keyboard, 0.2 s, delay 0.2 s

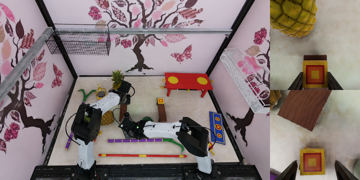R -24 851 364, -21 87 45, 89 -2 45, 68. L -78 806 563, 1 86 51, 100 -1 0, 42. Camera 880, 0 77 63, 100 0 0

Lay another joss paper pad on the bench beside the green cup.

R> x1 L> x5
